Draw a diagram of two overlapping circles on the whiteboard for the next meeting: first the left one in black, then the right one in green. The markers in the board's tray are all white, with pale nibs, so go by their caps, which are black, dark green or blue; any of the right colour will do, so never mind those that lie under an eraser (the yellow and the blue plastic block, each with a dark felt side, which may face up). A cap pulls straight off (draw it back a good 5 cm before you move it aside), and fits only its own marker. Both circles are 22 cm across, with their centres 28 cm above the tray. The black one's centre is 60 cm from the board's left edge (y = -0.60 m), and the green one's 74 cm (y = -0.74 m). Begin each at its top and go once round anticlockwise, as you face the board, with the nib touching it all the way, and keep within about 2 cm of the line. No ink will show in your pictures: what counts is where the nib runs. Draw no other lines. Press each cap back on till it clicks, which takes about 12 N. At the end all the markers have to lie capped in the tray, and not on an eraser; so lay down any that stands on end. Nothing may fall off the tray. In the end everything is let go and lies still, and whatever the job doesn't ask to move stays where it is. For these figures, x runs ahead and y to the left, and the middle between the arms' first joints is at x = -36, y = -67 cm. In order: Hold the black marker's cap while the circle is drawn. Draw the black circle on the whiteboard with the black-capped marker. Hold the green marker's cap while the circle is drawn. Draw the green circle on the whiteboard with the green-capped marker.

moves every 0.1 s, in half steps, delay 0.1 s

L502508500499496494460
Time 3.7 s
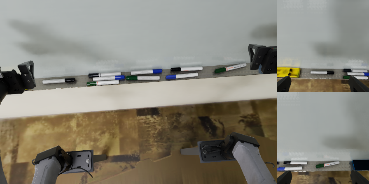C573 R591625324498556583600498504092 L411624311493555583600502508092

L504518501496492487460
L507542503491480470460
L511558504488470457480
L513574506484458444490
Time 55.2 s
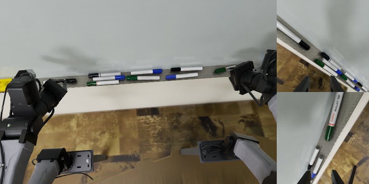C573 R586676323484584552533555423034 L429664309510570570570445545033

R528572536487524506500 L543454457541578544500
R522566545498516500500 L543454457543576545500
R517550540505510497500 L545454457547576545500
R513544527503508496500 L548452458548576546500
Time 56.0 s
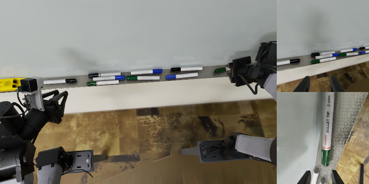C573 R591689332486586549520551416033 L436649297532547582594479475033

R504520489494504499500 L542452471542548524500
R505520487494502499500 L537456476537540519500
R504518489494502499500 L530460483528530511500
R503512493 L525464486523522508500
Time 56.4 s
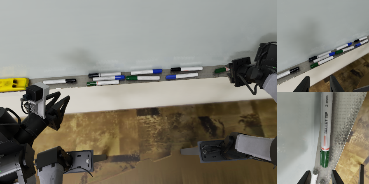C573 R591690331486587548520550416033 L439646294542541581590495457033

R505504497 L522466490520516504500
L518468491518512503500
L516470493516512501500
L516470493516510501500
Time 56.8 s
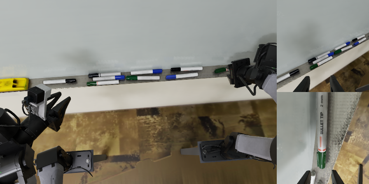C573 R591691331487587547520549415033 L441645293544539581588498453033

L513474494512510500500
L509480498510506502500
L504488501506504501500
L500494502
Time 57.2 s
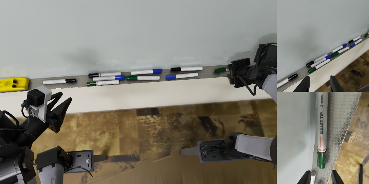C573 R591691331487587547520549415033 L442642292548535580586500449033

L499496504
L497498504
L497498504
hold
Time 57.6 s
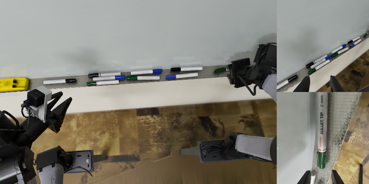C573 R591691331487587547520549415033 L443642292548535580585501448033

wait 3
L498502502
L498502502
L496502501
L496502501
hold
R499504508
R497508516502500498500
R496516524
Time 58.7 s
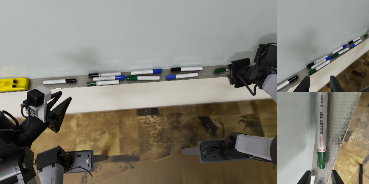C573 R591692331487587547520549415033 L442641292548534581586502448033

R496516532507502497500
R494520533506502499500
R495520529506504499500
R496516522
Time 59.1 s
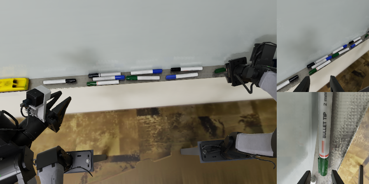C573 R590695334487587547520549415033 L442641292548534581586501449033

R497516518
R499514516
R499514514
R499516508500502498500
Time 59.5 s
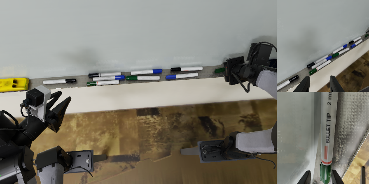C573 R590697336487586549520550416033 L442641292548534581586502449033

R498516502498502500500
R496520497
R497520495496502499500
R496514497
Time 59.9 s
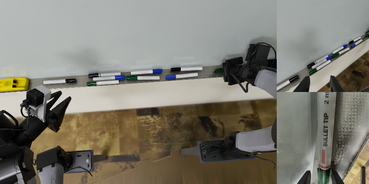C573 R589700336487587548520550415033 L442641292548534581586502449033

R498508500
R498508500
R498508500
R498508500
R498508498
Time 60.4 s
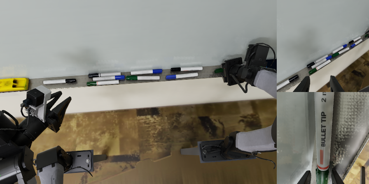C573 R589700336487587548520549415033 L442642292548535581586501449033

R498508498
R499508496
R499508496
R499508494
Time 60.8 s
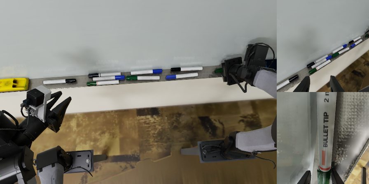C573 R589700337488587549519550416033 L442642292548535581586501449033

R499508494
R499508492
R499508492496500501467
R499508492496500501467
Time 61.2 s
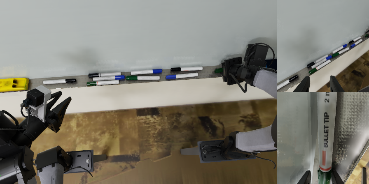C573 R589700337488587548519550415025 L442642292548535581586501449033

R501502496498498500483
R499502496498498500483
R499502496498498500483
R501502496
R501504496
R499502496
R501502496
R501502496
R499504496
R499502496
R501502496
R500492488 L504500499
R500480480 L506500499
R501456464 L508500499500500498500
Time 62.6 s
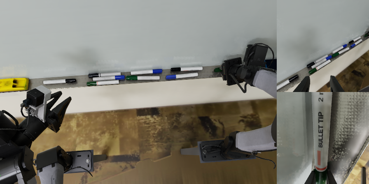C573 R589701336488587548519549415018 L442642292548535581586501448033

R499434451500494498490 L508500499503498496500
R486416443510476490490 L510500502503496496500
R476414441517460483490 L512500502505494495500
R461432434522442478490 L515504505505494495500
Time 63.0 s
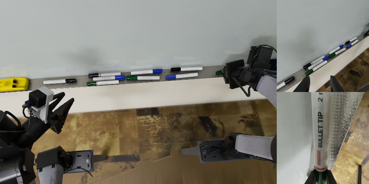C573 R588693330488587548525549417018 L445641291552534579584500445033

R449446434524430472490 L515510507503490493500
R440452438528422469490 L519510510504488491500
R433448445531416467490 L518508513504486489500
R432446451535414466490 L517504517506484487500
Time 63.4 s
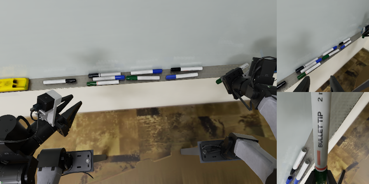C573 R583686319486584553555551434018 L452641289557531576580498440033

R433446453537416466490 L514502521507480485500
R431448455539416465490 L516498521509480483500
R433448457539418465490 L516494523510478481500
R432448461541420463490 L513492527510476479500
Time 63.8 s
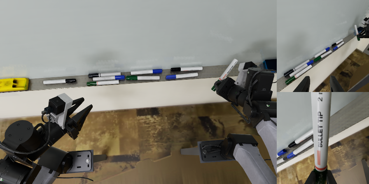C573 R574679312479578559584545470018 L460642287562529573577494436033

R434450463541422463490 L515490527510476478500
R436450470544426461490 L515486527512476478500
R442450475546430460490 L520484526513478476500
R446448484551434457490 L522484524511480476500
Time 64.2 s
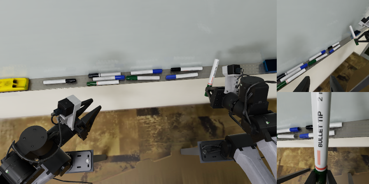C573 R562673307468572562594531514018 L466643286564524573576491436033

R447446490555436457490 L524486525509480475500
R449442499557440458490 L526488523509482475500
R450436507563442459490 L529486520509484475500
R446424518568442462490 L529486518509484473500
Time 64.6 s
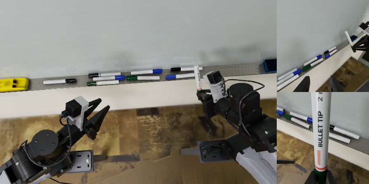C573 R553670302460568561586505551018 L473643286565518573576488436033

R442414528574442465490 L530484516509486473500
R438408535577444468490 L530484516507488471500
R433402541579444470490 L528482515507488471500
R430396546581444470490 L528480515507490471500
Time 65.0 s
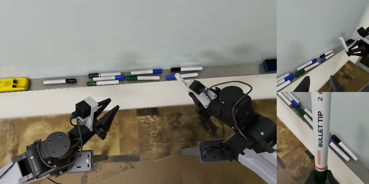C573 R544667303454563562563473573018 L479643286566513574575485435033

R428388550582444473490 L528480513507492473500
R423380553586444475490 L523480517505490472500
R419366554590444478490 L521480518505492474500
R414360557593444481490 L517484519504492476500
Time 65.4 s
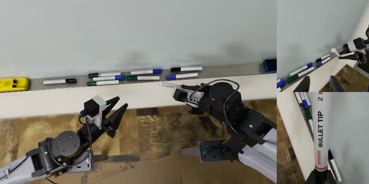C573 R535664307449559563530444577018 L486642288567509573574481435033

R414356557595444483490 L510484520504492480500
R414358557594444485490 L507486520503492482500
R413358553592444485490 L504486521503492484500
R418358546585450491490 L502484521503494484500
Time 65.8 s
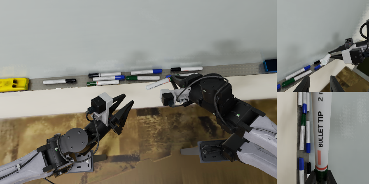C573 R526659314443551565497420560018 L490643290567508574574480435033

R428362539578456498490 L501480516503494484500
R440372527567464502490 L500476512505496483500
R449380523558470507490 L502474509505498485500
R461390515544476512490 L499474508505498485500
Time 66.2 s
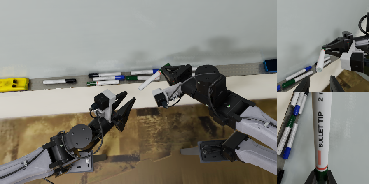C573 R518654319437542565477410537018 L491644293566508575575480437033

R470398511536482517490 L497474506505498485500
R475402505529486520490 L497474504503496486500
R477406504525488521490 L495478503503496486500
R479410504523490520490 L495478503503496486500
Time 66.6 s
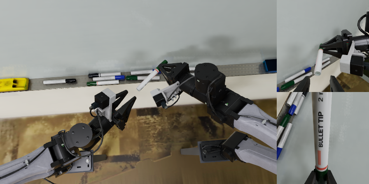C573 R516652320434539564473408528018 L491644293566507575574479436033

R479410504521492520490 L495478503503496486500
R483420503519494518490 L495482503502496488500
R490442500514496515490 L496488501501496492500
R498468498508498510490 L496496501
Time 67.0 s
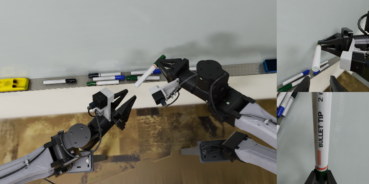C573 R513643321430530565478405521018 L492642293566503575573476436033

R500486498 L495502503
L495504503
R502504500 L498506502
R502506500 L498508500
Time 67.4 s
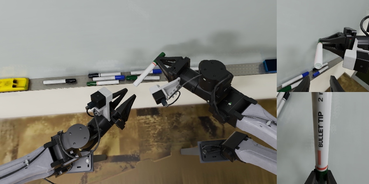C573 R513640320428525565481403517018 L491640294565501576574475437033

R502506500 L498508500
R502506500 L500508500
R502506500 L500508500
R502506500 L500508498
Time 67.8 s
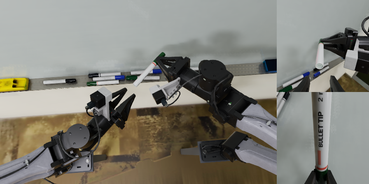C573 R513640320428525565481403517018 L491640294565501576574475438033

R502506500 L500508498
R502506500 L500508498
R500506498 L500508498
R500506498 L500506500
R502506500 L500504500
R504506501
R504506501
R502506500
R502506500
R502506500
R500506500 L508500512
R502506500 L514496523
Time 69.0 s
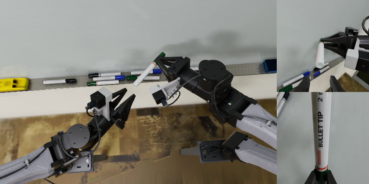C573 R513640320428525565481403517018 L491641294565502576574475438033

R502504500 L533490543
R502504500 L543470553503502493500
R500504498 L548444548509504485500
R500504498 L548428539512506480500
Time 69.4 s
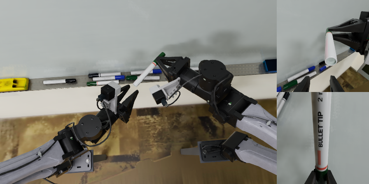C573 R513640320428525565481403517018 L494649301562512578578479441033

R500504498 L541428532514506480500
R502504500 L537436529512506482500
R500504500 L532444524511504484500
R500504498 L529444522509504483500
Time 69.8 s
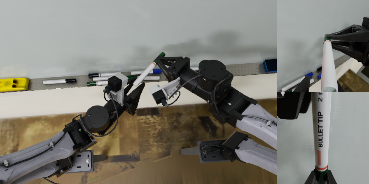C573 R513640320428525565481403517018 L499647306563509577577478440033

R500504498 L525446519509504485500
R502504500 L523446520509504485500
L523448519509504485500
L525452519508504487500
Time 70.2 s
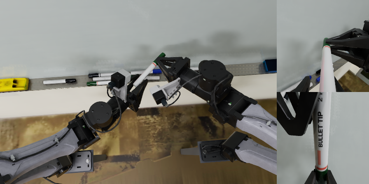C573 R513640320428526565481403518018 L501646308563508577577477440033

L521452516508504487500
L518452512508502487500
L513452508508502487500
L513454508508502487500
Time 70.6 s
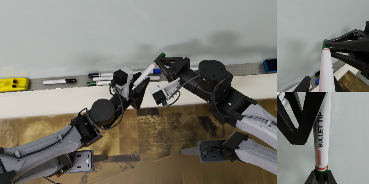C573 R513640320428526565481403518018 L502646309564508577576477439033

L511454508508502487500
L511454508508502487500
L509460506508502489500
L506476503505502493500
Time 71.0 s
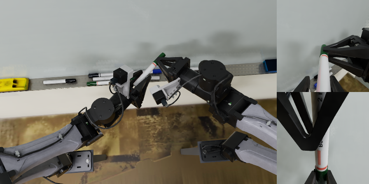C573 R513640320428526565481403518018 L503642310564504577575476439033

L504492501
hold
hold
hold
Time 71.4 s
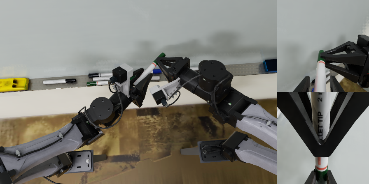C573 R513640320428526565481403518018 L504640310565501576574475438033

hold
L500502500500500502466
L500502500500500502466
L500502500500500502485
L500500500498500500485
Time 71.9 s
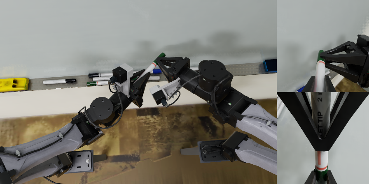C573 R513640320428526565481403518018 L504640310565501576574475437016

L498502500498500500485
L500502500
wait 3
R512500512502508498490 L498502500
R526498525503518496490 L498502498
R536496535505526497490 L499504496
R548496548507534497490 L497506493
R548496548507534497490 L489506484
R547496545507532497490 L480506476
R547496545507532497490 L457506455
R547496545507532495490 L439506434
R552498550507536495490 L439508434
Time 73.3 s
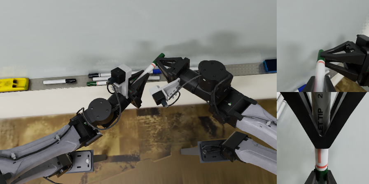C573 R513640321429526566482403518018 L502640308565502576574475437016

R547498529505526497490 L462484452507494503490
R539498507502516498490 L476480473510488512490
R552496493502512500490 L498478498510484520490
R564496485500512500490 L514458521514482521490
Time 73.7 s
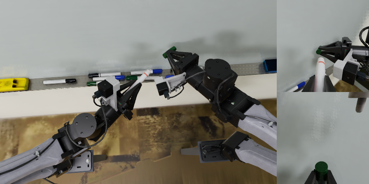C573 R522640327442525577483403519018 L497634299566498575572476436016

R571502481496512499490 L530440538519480518490
R573510479494512499490 L537446540519482520490
R575516477492512499490 L540454538518482522490
R576522473490510498490 L538450538518482522490
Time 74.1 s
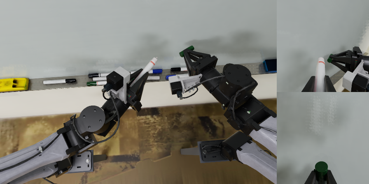C573 R536637326451522585487402517018 L503623305561495579578485439016

R543522477490502498490 L524468525513486517490
R537522474488498498490 L517468528511488516490
R537524474488496500490 L515470531509488516490
R548524474488498500490 L518462536509488516490
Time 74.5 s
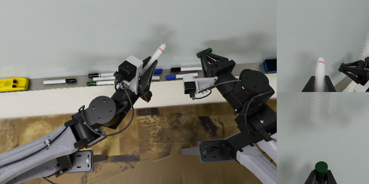C573 R549637324462522590489403519018 L508615309558492581581492442016

R529518473492494501490 L511472530508490514490
R511520476490488498490 L501482529504490513490
R504522476490486498490 L497490526500492512490
R506520481490488498490 L499492526500494510490
